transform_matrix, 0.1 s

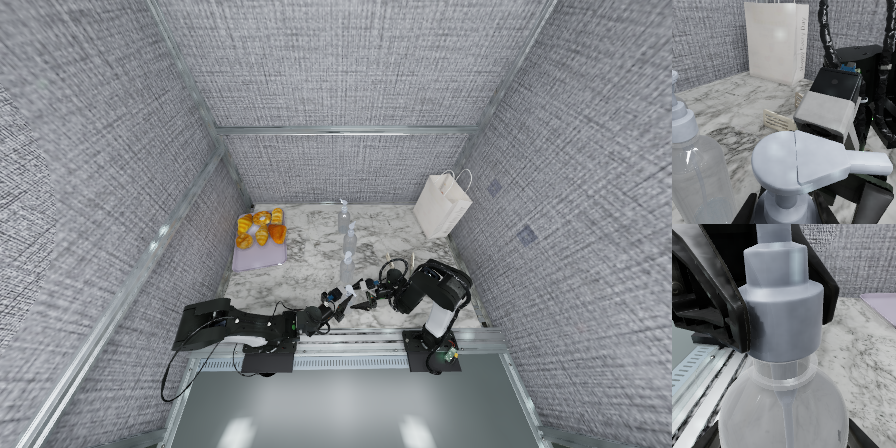R 137 -6 111, -17 98 -10, 99 17 -1, 65. L 132 9 181, 64 -76 -11, -76 -65 -1, 29. Camera -120 56 905, 62 -1 -79, -1 -100 0
right matrix: -0.003 0.985 -0.170 0.137 0.096 0.169 0.981 -0.006 0.995 -0.014 -0.095 0.111; gripper: 0.065
left matrix: 0.065 -0.763 0.643 0.132 -0.089 -0.646 -0.758 0.009 0.994 -0.008 -0.110 0.181; gripper: 0.029

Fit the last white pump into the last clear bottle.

right matrix: -0.003 0.986 -0.169 0.137 0.096 0.168 0.981 -0.006 0.995 -0.013 -0.095 0.111; gripper: 0.060
left matrix: 0.075 -0.763 0.642 0.134 -0.081 -0.646 -0.759 0.005 0.994 0.005 -0.110 0.182; gripper: 0.018
